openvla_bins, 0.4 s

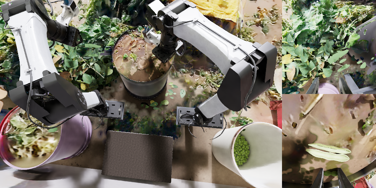R 100 -148 639, 5 25 97, 71 -69 14, 25. L -260 -221 616, 18 -11 98, 93 34 -13, 36. Camera 923, -5 -23 -97

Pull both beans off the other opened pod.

128 128 128 128 128 128 62 128 128 128 128 128 128 97
